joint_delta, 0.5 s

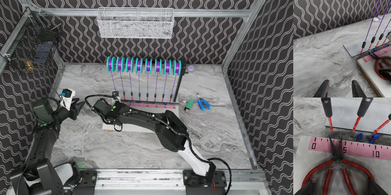R joints 64 132 112 -49 34 53, 322 117 85, 62 1 -79, 5 -100 3, 74. L joints 21 62 30 0 47 24, 322 298 182, 81 -45 -37, -49 -87 0, 32. Camera -138 -21 921, 55 -1 -83, 0 -100 1

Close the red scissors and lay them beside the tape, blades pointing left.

R506482481503485507501 L500500500500500500499
